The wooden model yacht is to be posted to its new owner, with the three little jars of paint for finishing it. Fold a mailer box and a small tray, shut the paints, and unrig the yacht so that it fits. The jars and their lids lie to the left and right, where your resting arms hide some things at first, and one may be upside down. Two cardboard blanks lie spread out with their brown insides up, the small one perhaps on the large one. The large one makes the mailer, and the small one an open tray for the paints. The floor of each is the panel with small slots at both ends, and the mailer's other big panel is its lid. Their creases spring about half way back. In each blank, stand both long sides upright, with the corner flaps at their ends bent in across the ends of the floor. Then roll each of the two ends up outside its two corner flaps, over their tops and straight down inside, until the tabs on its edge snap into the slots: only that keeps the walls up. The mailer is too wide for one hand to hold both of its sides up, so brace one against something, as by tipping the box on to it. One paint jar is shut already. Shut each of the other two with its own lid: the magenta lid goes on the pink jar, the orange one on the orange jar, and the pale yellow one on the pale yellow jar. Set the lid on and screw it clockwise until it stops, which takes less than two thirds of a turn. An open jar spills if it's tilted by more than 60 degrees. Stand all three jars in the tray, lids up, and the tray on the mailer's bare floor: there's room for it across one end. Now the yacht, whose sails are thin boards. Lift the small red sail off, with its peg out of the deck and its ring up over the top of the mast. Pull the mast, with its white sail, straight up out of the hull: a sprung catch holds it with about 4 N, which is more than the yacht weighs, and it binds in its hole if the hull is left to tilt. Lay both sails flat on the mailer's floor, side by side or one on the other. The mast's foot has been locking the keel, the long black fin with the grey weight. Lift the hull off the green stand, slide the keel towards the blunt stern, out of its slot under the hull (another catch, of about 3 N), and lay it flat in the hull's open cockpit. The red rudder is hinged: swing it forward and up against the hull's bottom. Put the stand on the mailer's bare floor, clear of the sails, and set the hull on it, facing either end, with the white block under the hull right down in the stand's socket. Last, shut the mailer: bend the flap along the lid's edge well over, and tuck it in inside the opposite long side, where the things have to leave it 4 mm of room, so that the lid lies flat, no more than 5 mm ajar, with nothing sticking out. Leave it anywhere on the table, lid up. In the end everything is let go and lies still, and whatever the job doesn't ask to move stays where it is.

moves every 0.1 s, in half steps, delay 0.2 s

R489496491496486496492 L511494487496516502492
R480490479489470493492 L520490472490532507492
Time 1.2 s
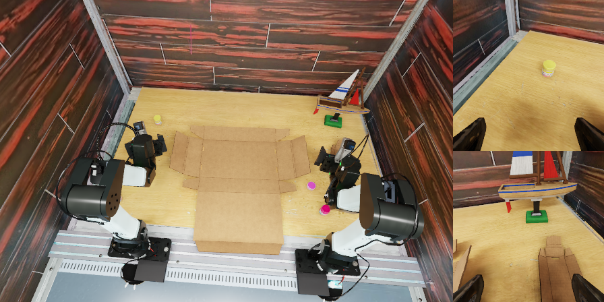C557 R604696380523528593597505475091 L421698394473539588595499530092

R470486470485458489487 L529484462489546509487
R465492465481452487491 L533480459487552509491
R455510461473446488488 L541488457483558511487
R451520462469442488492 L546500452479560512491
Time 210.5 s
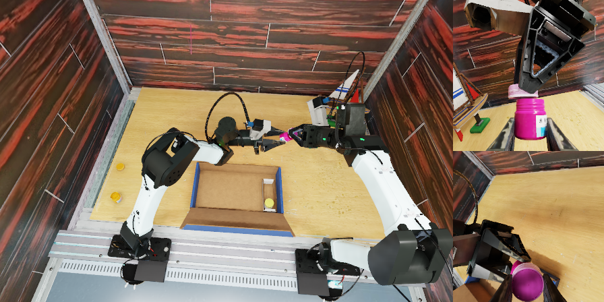C557 R554659372443557559582544536031 L550664372598484489492522403031

L500504500
L500504498
L500504500
L500504500
L498504500
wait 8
R500500498
R500500494
R497502490
R497502488
R497508490
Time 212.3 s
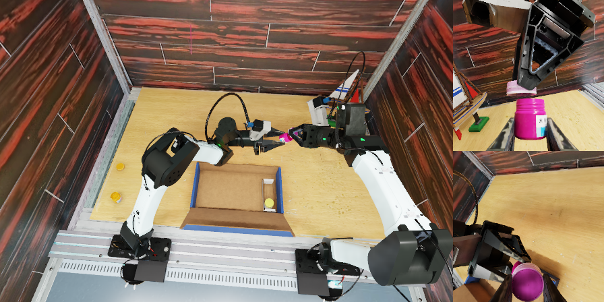C557 R554658372444557560582544536031 L549665372598484488492522403031

R497510492
R498512494
R498510496
R498508496
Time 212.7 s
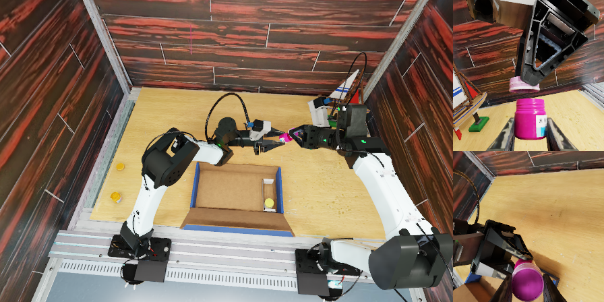C557 R554658371444557560583543536031 L549665372598484488492522403031

R498508496
R498506496
R498504498
hold
hold
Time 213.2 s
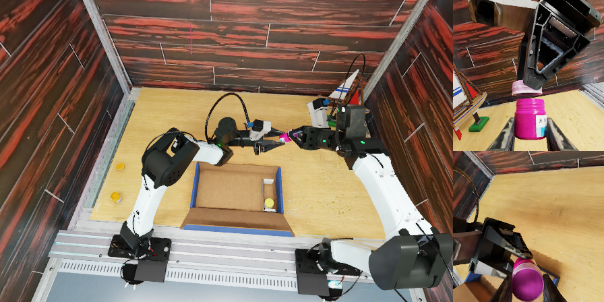C557 R554659370444557560583543536031 L549665372598484488492522403031

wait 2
R498500498
R498502496
R498502496
hold
R498500502
R496504504
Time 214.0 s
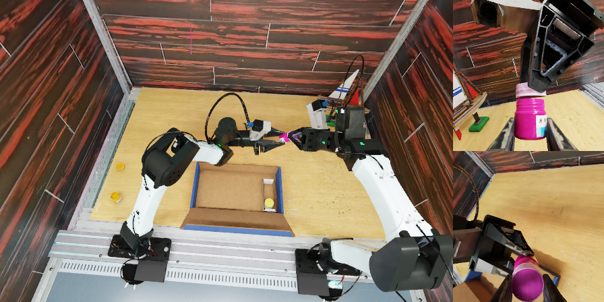C557 R553659369444558559583543536031 L549665372598484488492522403031

R494506504
R492508507
R492508507
R492510505
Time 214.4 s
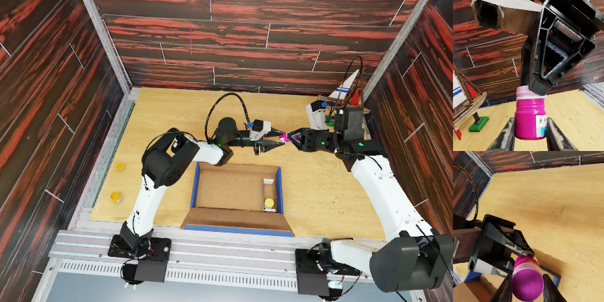C557 R553660370444558559583543536031 L549665372598484488492522403031

R492508503
R494504502
R496502502
R496500502
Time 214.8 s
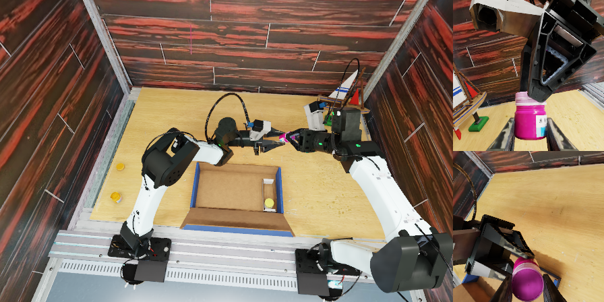C557 R552661370444558560583543536031 L549665371598484488492522403031

R496500502
R496500502
hold
hold
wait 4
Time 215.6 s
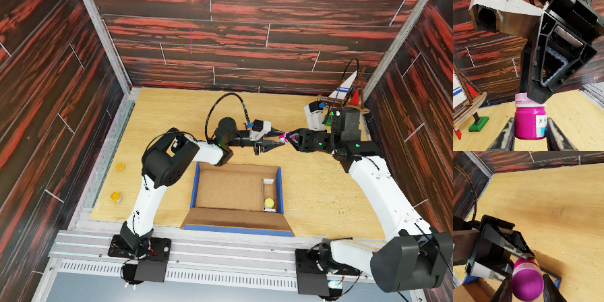C557 R552661370444557560583543536031 L549665372598484488492522403031

hold
R500500500500500500520
R500500500500500500520
R500500500500500500515
hold
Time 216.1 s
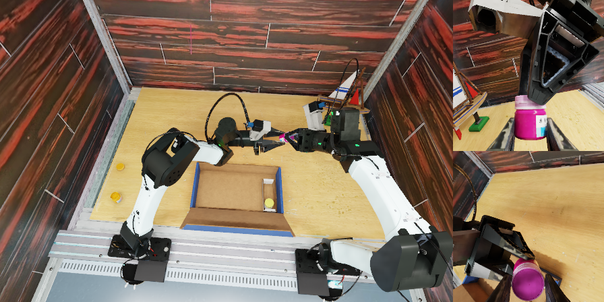C557 R551661370444557560583543536042 L549665372598484489492522403031

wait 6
R510492497498500498500
R516482495496500498500
R513482493481490493500
R512482495471482490500
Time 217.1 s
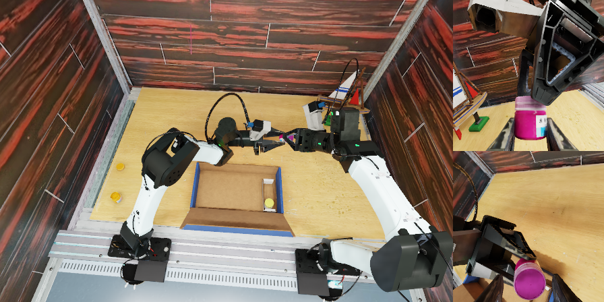C557 R551661370444558559583544536050 L549665372598484489492522403031

R505492492461474487500
R502510478453470486500
R501516466449468484500
R503516460447468484500
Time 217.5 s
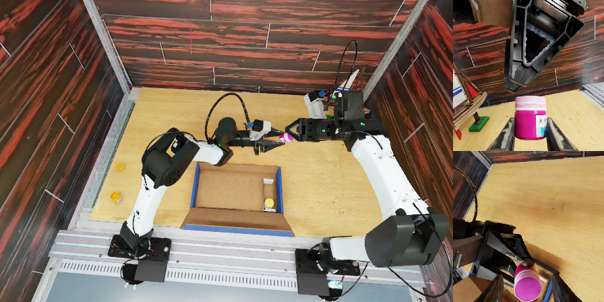C557 R553657374443566549582544536050 L549665372598484489492522403031

R505512458484444475500
R505512456520420468500
R505508456550398466500
R504500470567388465500
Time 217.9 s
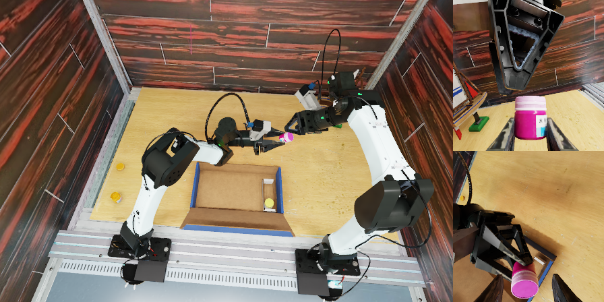C557 R553658373444578527579542545050 L549665372598484489492522403031

R503496482577382464500
R503496486582378466500
R503496486582376466500
R503494486584376465500
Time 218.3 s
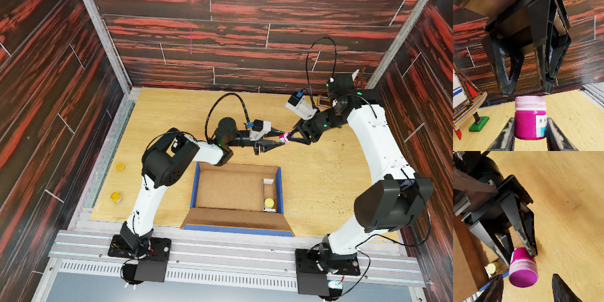C557 R553660371444580523549510587050 L549665372598484489492522403031

R503494486584376465500
R503494486582378466500
R503494486558410475500
R503494486535444485500
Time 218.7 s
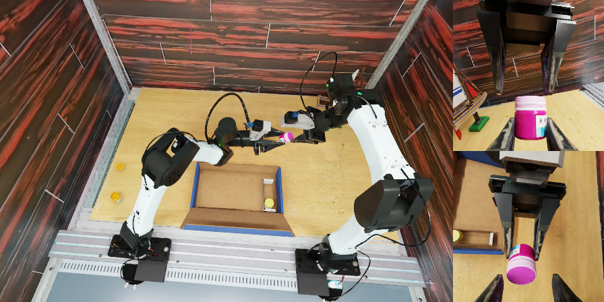C557 R553660371444580523491467594050 L549665372598484489492522403031

R503494488515470493500
R503494488506484498500
R503494488502492500500
R503494488
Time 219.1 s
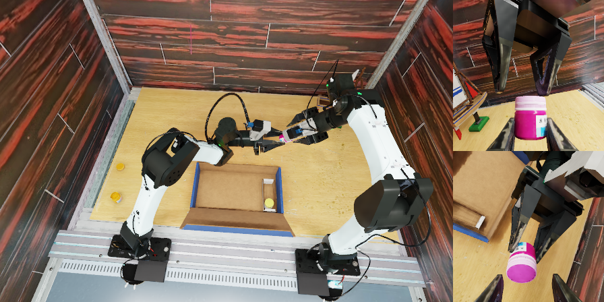C557 R553660372444580523462451579050 L549665372598484489492522403031

R501494488
R499494490
R497496492
R500498494
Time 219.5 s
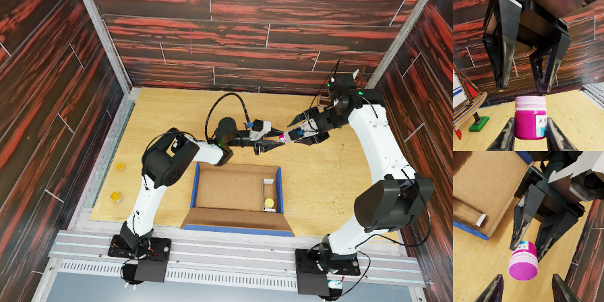C557 R554659371444580523460450577050 L549665372598484489492522403031

hold
hold
hold
hold
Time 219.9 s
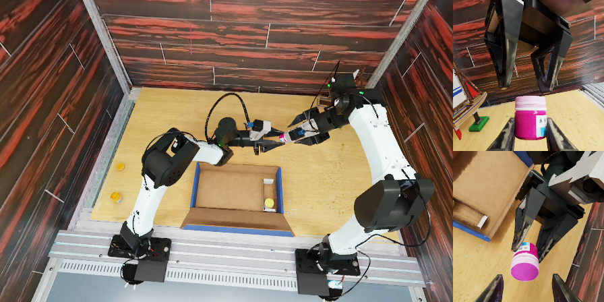C557 R554659370444580522460451577050 L549665372598484489492522403031

R496506500
R494514500
R494516500
R490518505
R487516509
R489514509
R488512505
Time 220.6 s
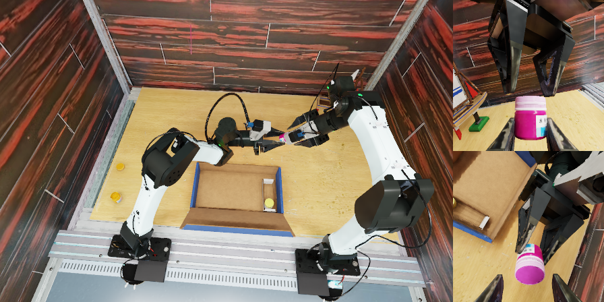C557 R554661370444580521460451578050 L549665372598484489492522403031

R492508505
R492506503
R494506502
R494506500500500500469
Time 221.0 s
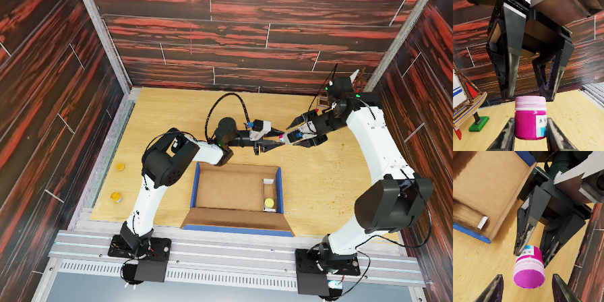C557 R553662370444580521460451578050 L549665372598484489492522403031

R494504500500500500469
R498502500500500498483
R498502500500500498489
R498502500500500498489
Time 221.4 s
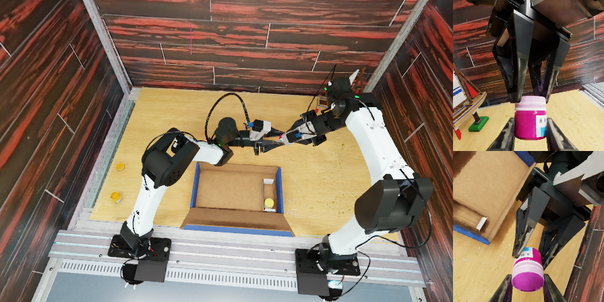C557 R552662371443579522461451578031 L549665372598484488492522403031

R498502500500500498489
hold
hold
hold
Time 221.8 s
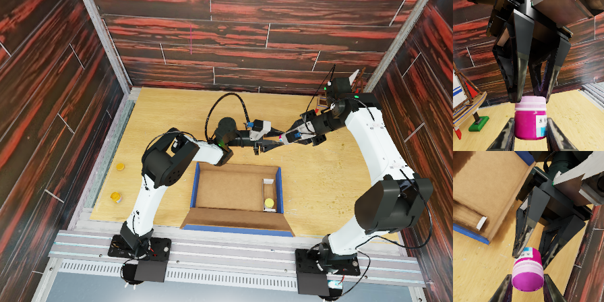C557 R552662371444580522461451578031 L549665372598484489492522403031

hold
R498506500
R496510502
R496510500
R496508500
R498506498
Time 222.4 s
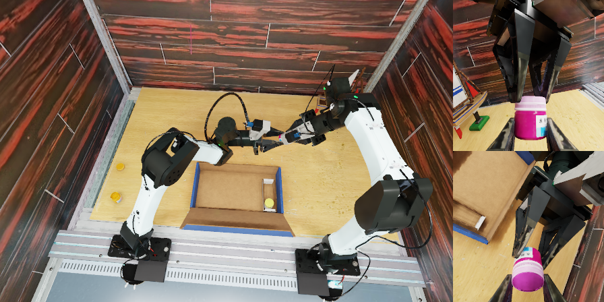C557 R552662371444580523460450577031 L549665372598485489492521403031

R498506498
R498506496 L502496498
R498506496 L502496498
R498506498 L502496498
R498506496
R498506498
R498506498
R498506496471536512490
R498504496446572524490
R498504498424602534490 L502496498
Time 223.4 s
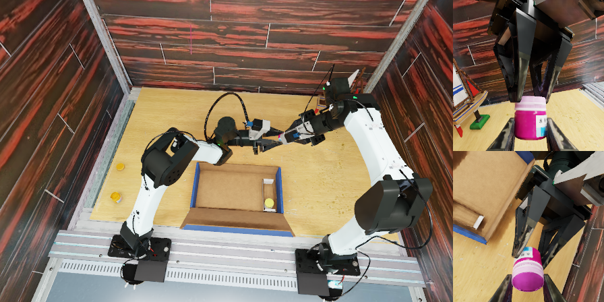C557 R552663372444580524462450578031 L549666373598485489492521403031

R498502498413616539490 L502496498
R498502498407626541490 L502494500
R498502498405630543490 L502494500
R500500500500500500490 L502496500
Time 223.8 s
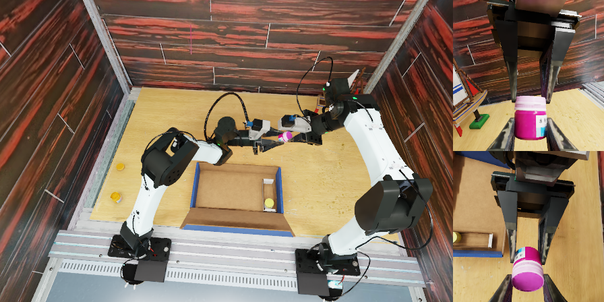C557 R552663371444580523506476597031 L549666372598485489492521403031

R500500500500500500490 L502494504
R500500502508490497490 L502494506
L502494506
L502496504
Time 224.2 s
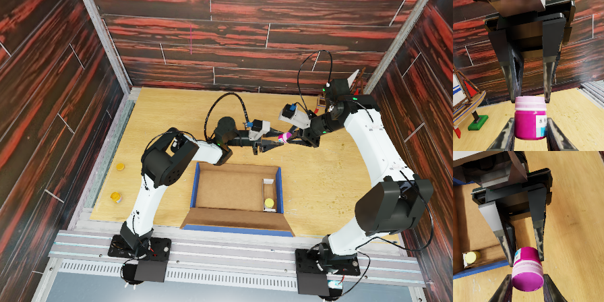C557 R552663370444580523529493596031 L549666372598485488491522403031

L502496502
L502496502
R500500500492510503490 L500496502
R500500500487518507490 L500496502
R500500500479528510490 L500496502
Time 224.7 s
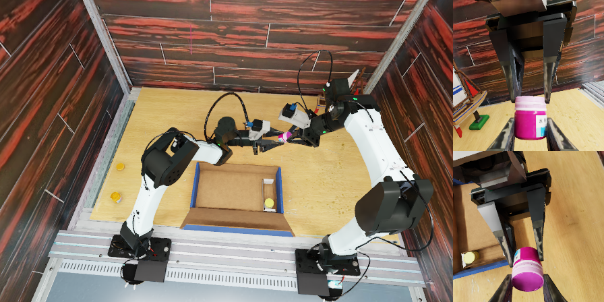C557 R552663370444580523529492595031 L549666372598485488492522403031

R498500502475534512490 L500496502
R498500502473538512490 L500496502
R500500500500500500490 L500496502
R500500500500500500490 L500496504
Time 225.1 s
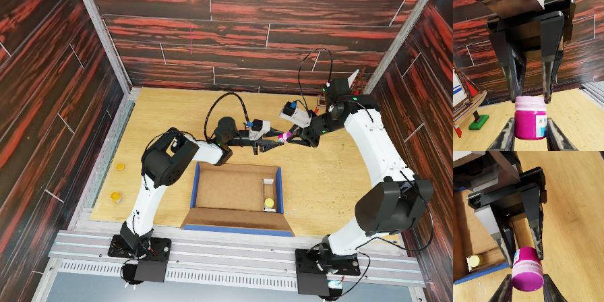C557 R552663370444580523537499593031 L549666372598485488491521403031

L500496504
L500498504
L500498504
L500498504
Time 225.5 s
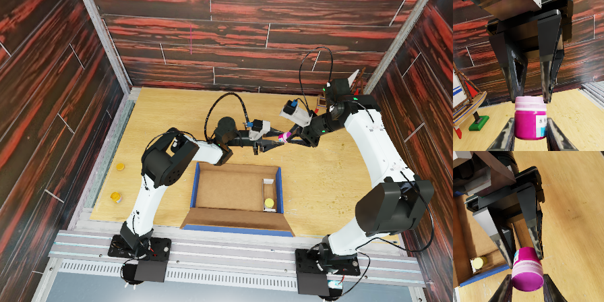C557 R552663370444580523540501592031 L549665372598485488492522403031

R500500500498494500490 L500498504
R502498498494492498490
R502498500494492500490
R502502500494494500490
R502504498488504503490 L500504500
R502504498482512505490 L500506500
R502504498479520508490 L500506500
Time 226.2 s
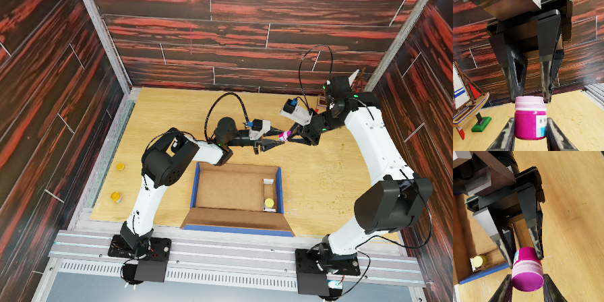C557 R552662370445580522538501593031 L549665372598483490493523403031

R502506498475526510490 L500506500
R502506498471530510490 L500506500
R502506498471534512490 L500506500
R500504498469534512490 L500506500
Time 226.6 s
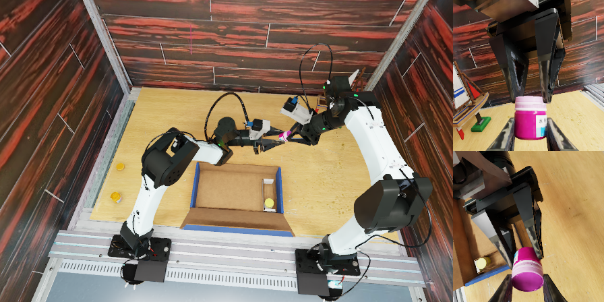C557 R552662370445580522543506590031 L549665372598484489493522403031

R500506498469536512490 L500506500
R500500500500500500490 L498504502
R500500500500500500490 L498504504506496502490
L498504504506494500490
